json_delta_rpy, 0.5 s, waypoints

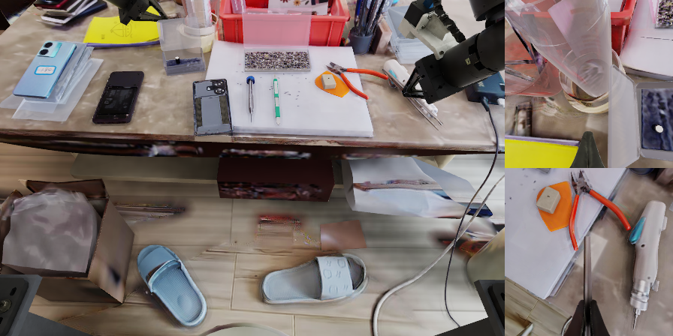R 336 -262 82, 49 24 -84, 47 -88 3, 7. L 593 214 77, 36 -62 -70, -93 -28 -23, 0. Camera -86 4 417, 60 1 -80, 1 -100 0

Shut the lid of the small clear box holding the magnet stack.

{"right": {"position": {"x": 15.5, "y": 61.2, "z": 1.3}, "rotation": {"roll": -0.6, "pitch": 3.7, "yaw": -9.5}, "grip": 0.00}, "left": {"position": {"x": -20.0, "y": -8.7, "z": 3.5}, "rotation": {"roll": -3.7, "pitch": 4.7, "yaw": -2.8}}}
